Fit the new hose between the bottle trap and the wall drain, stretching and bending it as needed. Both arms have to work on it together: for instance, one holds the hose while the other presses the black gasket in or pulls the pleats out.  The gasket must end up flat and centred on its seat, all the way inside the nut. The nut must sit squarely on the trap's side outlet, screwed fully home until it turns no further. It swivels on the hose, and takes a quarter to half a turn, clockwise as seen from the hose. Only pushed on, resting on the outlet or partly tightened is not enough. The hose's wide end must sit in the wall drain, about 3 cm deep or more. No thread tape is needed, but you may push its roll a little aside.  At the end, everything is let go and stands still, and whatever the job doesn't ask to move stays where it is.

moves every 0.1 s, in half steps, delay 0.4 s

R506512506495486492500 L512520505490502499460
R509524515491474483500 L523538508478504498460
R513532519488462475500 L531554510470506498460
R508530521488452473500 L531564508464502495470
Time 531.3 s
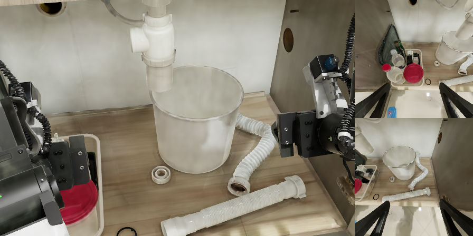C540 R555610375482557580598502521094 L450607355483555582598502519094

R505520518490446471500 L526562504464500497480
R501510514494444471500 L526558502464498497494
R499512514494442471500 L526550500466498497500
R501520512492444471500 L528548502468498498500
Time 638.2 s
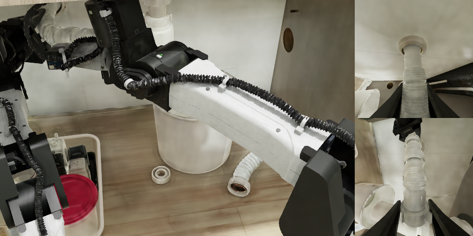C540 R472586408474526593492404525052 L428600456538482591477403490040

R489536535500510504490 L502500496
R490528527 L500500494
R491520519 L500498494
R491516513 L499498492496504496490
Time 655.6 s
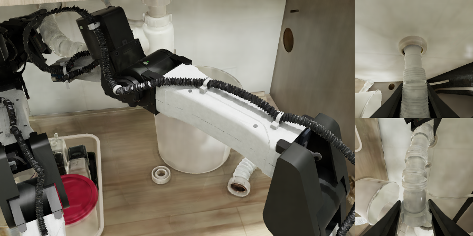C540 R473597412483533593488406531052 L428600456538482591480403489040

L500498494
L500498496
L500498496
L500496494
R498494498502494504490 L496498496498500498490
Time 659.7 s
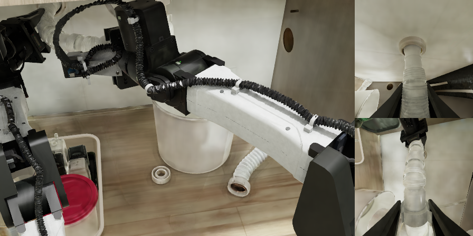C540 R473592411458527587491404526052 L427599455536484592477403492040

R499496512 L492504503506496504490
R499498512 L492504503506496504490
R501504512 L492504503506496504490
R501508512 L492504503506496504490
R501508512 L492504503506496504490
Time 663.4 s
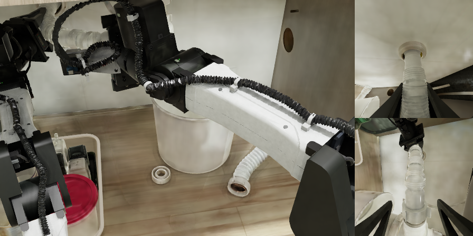C540 R472591412457526586492404525085 L427600458531482594480403488040

R500496500
R500496500
R502498506504510502500
R505498510508518503500
R509500517512528505500
R505502518514530507500
R502504520514532507500
R504502522515534509500
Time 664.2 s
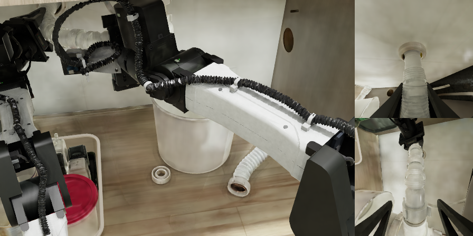C540 R474590412461526588492403525085 L427600458530482594480403488040

R505496518513526509500
R503492512509518511500
R502490506507510511500
R496492504505506510500
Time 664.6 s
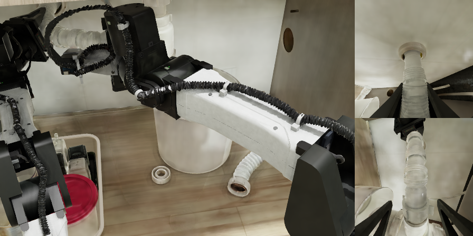C540 R474592414474521594494402520085 L427600458530482594480403488040

R492494501505502508460
R490496501503502508460
R490498501501500508460
R492500501502500506460
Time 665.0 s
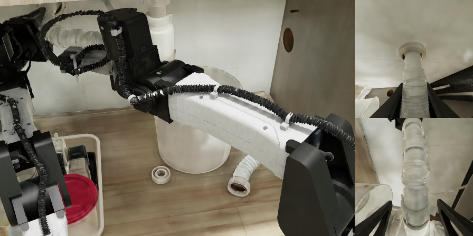C540 R476591416480518596495402518085 L427600458530482594480403488040

R492500501502500506460
R492500501502498506460
R492500501502498506490
R492500501502498506490
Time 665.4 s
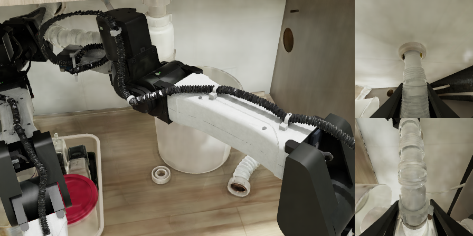C540 R476591416481517597496401517057 L427600458530482594480403488040

R494498502
R494498500
R494498500
R494498500
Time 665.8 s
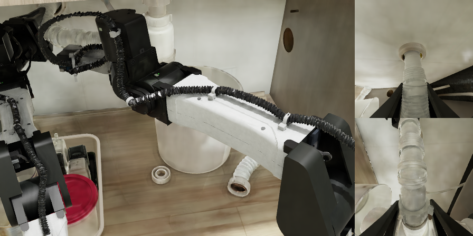C540 R476591416482516597497401516057 L426600458529482594480403488040

R494498500
R494498500
R496496500
R496498500
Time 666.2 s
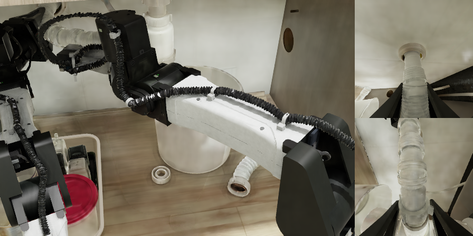C540 R476591416482516597499401516057 L426600458529482594480403488040

R496498498 L504500498
R496498498 L504500498
R496498498 L504500498
R496498498 L504500498
R496498498 L504502498
R496498498 L504502498
R496498498 L504502498
R496498498 L504500498
R496498498 L504500498
R496496498500502500490 L504500498
R494496498500508500490 L504500498
R496494496500512500490 L504500498
R496492496500516500490 L504502498
R502490496500520498490 L504500498
R506488496498522498490 L504500498
R514488497498518498490
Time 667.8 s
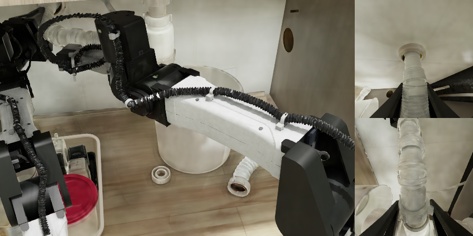C540 R475591416483516597500401516057 L426600458529482594480403488040

R518488499498514498490 L504502498
R522488502500512498490 L504500498
R522488502500512496490 L504502498
R522486502500512496490 L504502498
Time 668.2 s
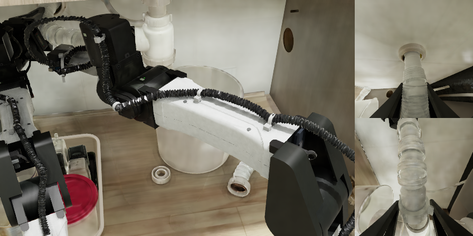C540 R472592415488515598501401516057 L426600458529482594480403488040

R520488501500510496490 L504502498
R520488503500510498490 L504502498
R520490503500508498490 L504502498
R518492503500508498490 L504502498
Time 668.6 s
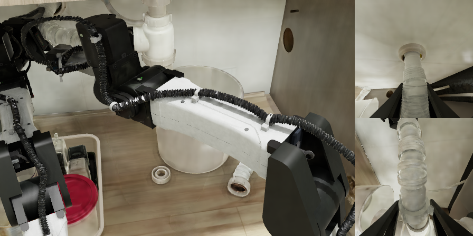C540 R472592415489516598502401516057 L426600458529482594480403488040

R518492503502508498490 L504502498
R518492503502508498490 L504502498
R518494501502508498490 L504502498
R516494501502506498490 L504502498
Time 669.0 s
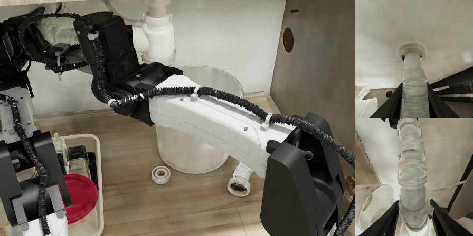C540 R472591415490517598501401517057 L426600458528482594479403488040

R514494501502506498490 L504502498
R512494499 L504502498
R512494499 L502502498
R512494499 L502502498
R510494499 L504502498
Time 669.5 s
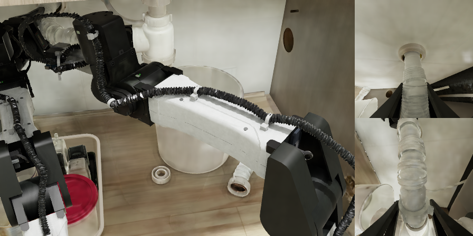C540 R472591415490517598501401517057 L426600458528482594479403488040

R510494499 L504502498
R510494501 L502502498
R508496501 L502502498
R508496501 L504502498
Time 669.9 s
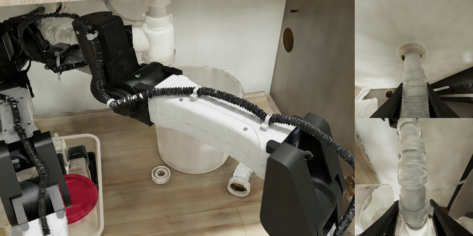C540 R472591415490516598501401517057 L426600458528482594479403488040

R508496501 L502502498
R508496501 L504502498
R508498501 L502502498
R508498501 L502502498
R506498500 L502502498
R506498500 L502502498
R506498500 L502502498
R506498500 L502502498
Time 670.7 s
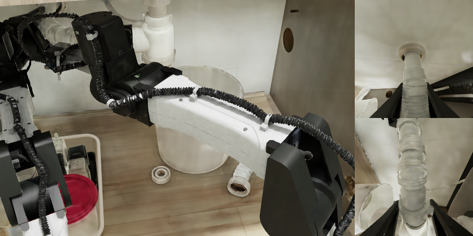C540 R473591415491516598501401516057 L426600458528483594479403488040

R506498500 L502502498
R506498500 L502502498
R504498500 L502502498
R504500500 L502502498
R504500500 L502502498
R504498500 L502502498
R504500500 L502502498
L502504498
L502502498
L502502498
R508498501 L502502498
R512496503 L502502498
R514496503 L502502498
R514496503 L502502498
R514496501 L502502498
R512496501 L502502498
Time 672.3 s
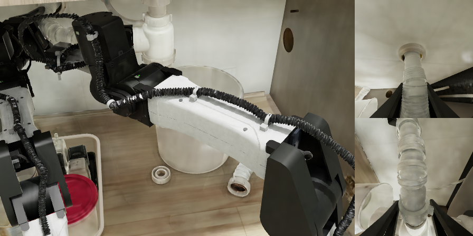C540 R473591415492516598501401516057 L426600458528483594479403488040

R508496499 L502502496
R504496498 L502502498
R500496498 L502502498
L502502496
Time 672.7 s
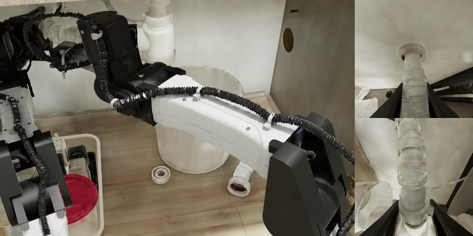C540 R476591415494516599501401516057 L426600459528483594479403488040

R498496500 L502502496
R498496500 L502502498
R498496500 L502502498
R498496498 L502502496
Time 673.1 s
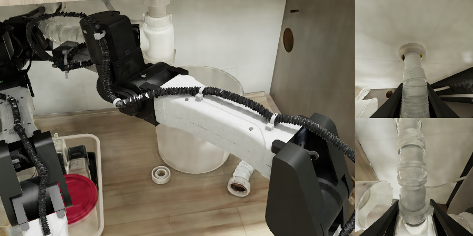C540 R476591415494516599501401516057 L426600459528483594479403488040

R496498498 L502502496
R496498498 L502502496
R496498496 L502502496
R496498496 L502502496
R496498496 L502502496
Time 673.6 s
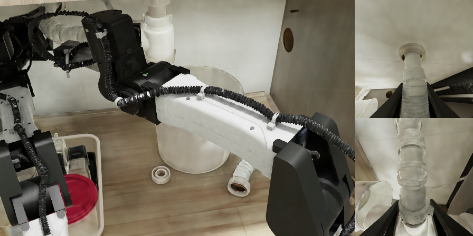C540 R477591416493516599500401516057 L426600459528483594479403489040

R498498494 L502502496
R503498492 L502504498
R503498490 L502504496
R503498488 L502502496
R503500488 L502502496
R503500488 L502502496
R501500492 L502502496
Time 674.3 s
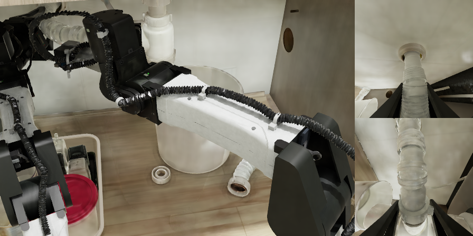C540 R477590415493516598500401516057 L426600459528483594479403489040

R497500492 L502504498
R497500492 L502502496
R497500492 L502502496
R497500492 L502502496
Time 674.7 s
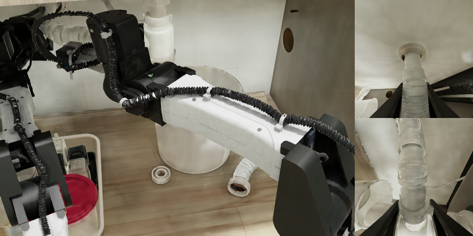C540 R478590415492516598500401516057 L426600459528483594479403489040

R497500492 L502504498
R497500492 L502502496
R497500492 L502502496
R497500492 L502502496
R497500492 L502504496
R497500492 L502504498
R497500492 L502502496
R495500492 L502502496
R497500492500498502490 L502502496
R499500492500494502490 L502502496
R501500492500490502490 L502502496
R499500492500488502490 L502502498
R499500492500486502490 L502504498
R500500494498486502490 L502502496
R502500494498486500490 L502502496
R504500496498486500490 L502502496
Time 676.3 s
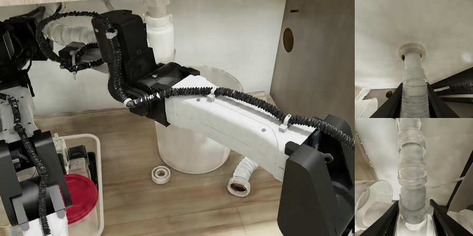C540 R479590415488516598500401516057 L426600459528483594479403489040

R504500496500490500490 L502502496
R504500496498494500490 L502502496
R504500496 L502502496
R504500496 L502504498
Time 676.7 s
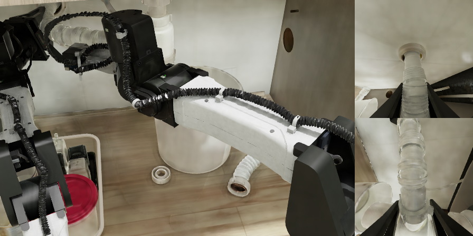C540 R479590415482516597499401516057 L426600459528483595479403489040

R504500496 L502502496
R504500496 L502502496
R504500496 L502502496
R504500496 L502502496
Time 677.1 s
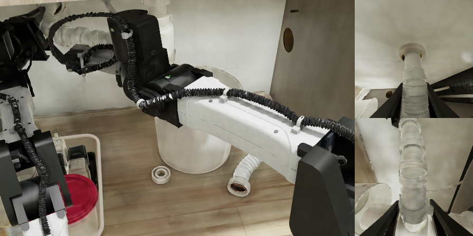C540 R479590415479516597499401516057 L426600459528483595479403489040

R504500496 L502502498
R504500496 L502504498
R504500496 L502502496
R504500496 L502502496
R504500496 L502502498
R506500496498498498490 L502502496
R508500499498498494490 L502502496
R508500499508500495490 L502502496
R508498499518502495490 L502502496
R508498499532504498490 L502502496
R508496499538508499490 L502502498
R508496499544510499490 L502504496
R508496499546512501490 L502502496
R508496499546514501490 L502502496
R508496499546516503490 L502502496
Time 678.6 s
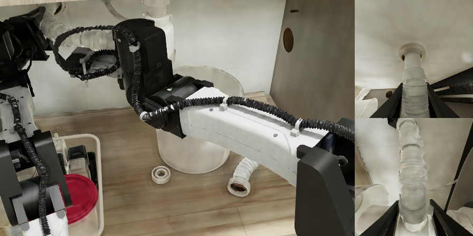C540 R479590415478503598500400503057 L426600459528483595479403489040

R508496499536516503490 L502502496502506502490
R508496499526516502490 L502502498502506502490
R508496501518514503490 L504502496502506504490
R508496501514514503490 L504502496502506504490
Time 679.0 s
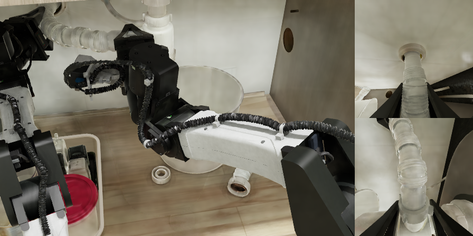C540 R479590414477484596502401484057 L426600459528483595479403489040

R508496501514514503490 L504502496502506504490
R508496501512514503490 L504502498502506504490
R508496501512514503490 L504502498502506502490
R508496501512514503490 L504502498
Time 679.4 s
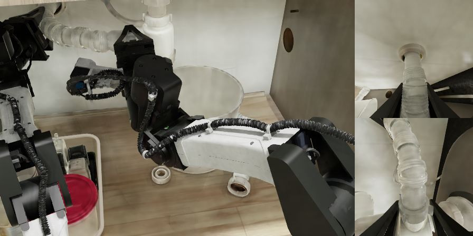C540 R479590414478479595502402479057 L426600459528483595479403489040

R508496501512514503490 L504502498
R508496501512514503490 L504502498
R508496501512514503490 L504500498
R508496501512514503490
R508496501512512503490
R504496500506506502522
R500498500502500500522
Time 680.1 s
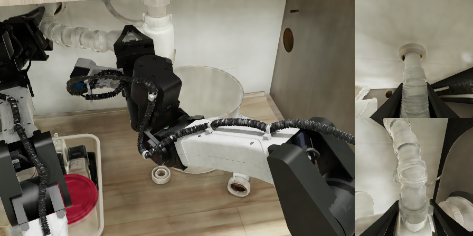C540 R479590414478479595502402479057 L426600459528483594479403489040

R494498504502510504520
R483514511500520502500
R479514516502530504500
R477514518502526502500
R475516516492516497500
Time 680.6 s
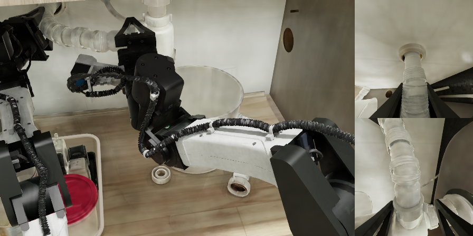C540 R480588414480477595504403477078 L426600459528483594479403489040

R473518514482504495500
R471518514473500492500
R471520512464498493500
R471522510462496493500
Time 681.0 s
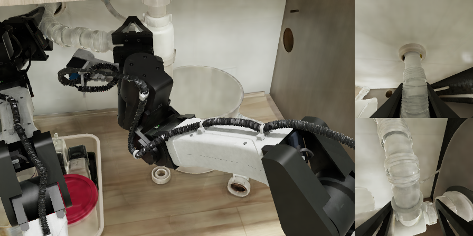C540 R481587414493479597503402479078 L426600459528483594479403489040

R472522504460494493500
R472522500460492493500
R472524500458490493500
R470526498468490494500
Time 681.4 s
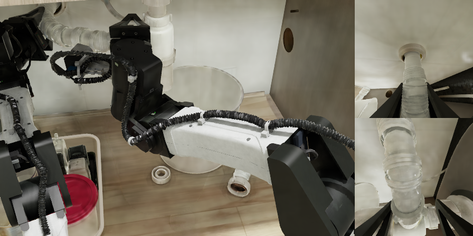C540 R481588416496493600501400493078 L426600459528483594479403489040

R468526500480490497500
R466526503490492499500
R465526505492492497500
R465526505492492497500
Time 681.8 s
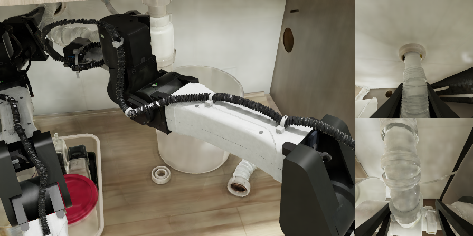C540 R482587415497510599498401510079 L426600458528483594479403489040

R465526505494490498500
R465524505494492498500
R465524507496492498500
R465524505496492498500
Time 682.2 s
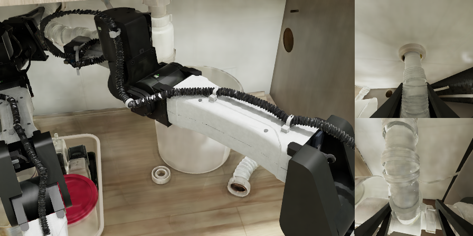C540 R482587415497512599499401512079 L426600458528483594479403489040

R470522504498492500500
R476518502498492500500
R482512501500492502500
R484506499500494502500 L504500498
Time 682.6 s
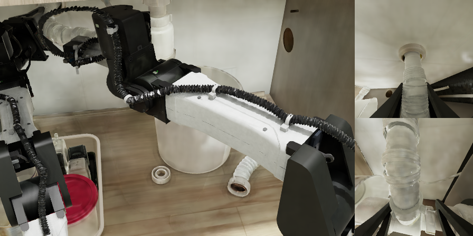C540 R482588416497514599498401513079 L426600458528483594479403489040

R488504499
R492508497 L504502498
R494506498
R496506498
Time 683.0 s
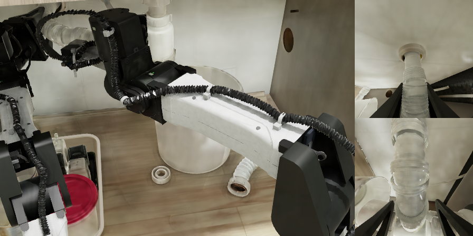C540 R480589416496514599497401514079 L426600458528483594479403489040

R496506498
R498508498
R500508500
R502508500
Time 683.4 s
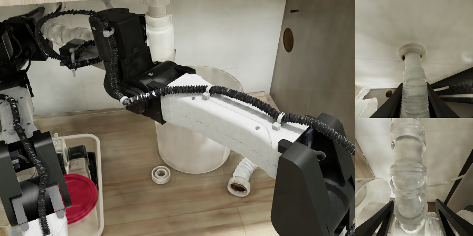C540 R479589416495514599498401514079 L426600458528483594479403489040

R502508500
R502506500
R502504500
hold
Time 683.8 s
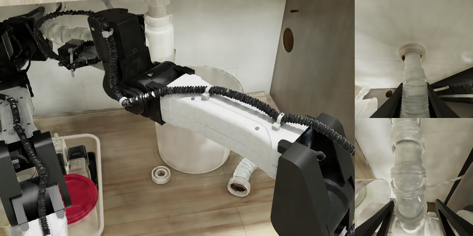C540 R479589416494514599498401514079 L426600458528483594479403489040

hold
hold
hold
hold
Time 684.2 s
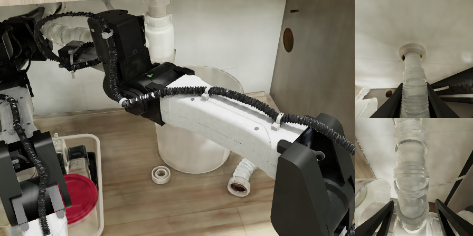C540 R479590416494514599498401514079 L426600458528483594479403489040

R498502500
R496504500
R496504500500500500460
R496504500500500500460
R496502500500500500460
R496498500502500500460 L504500498
R496500500502500500460 L504500498
R498498500502500500460 L504500498
hold
